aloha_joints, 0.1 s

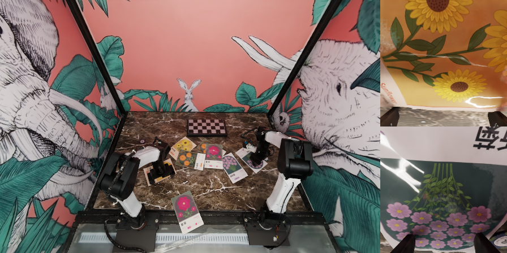R joints -6 113 73 -57 8 -45, 316 -360 19, -14 -12 -98, 64 -77 0, 62. L joints -21 96 50 -53 7 -44, 199 207 15, -20 -8 -98, 42 -91 -1, 94. Camera -124 61 883, 64 0 -77, 0 -100 1
[-0.359, 1.676, 0.869, -0.922, 0.123, -0.771, 1.00, -0.104, 1.967, 1.269, -0.993, 0.136, -0.788, 0.66]

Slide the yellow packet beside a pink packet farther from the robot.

[-0.291, 1.737, 0.928, -0.914, 0.146, -0.832, 1.00, -0.097, 1.988, 1.272, -0.992, 0.137, -0.776, 0.66]
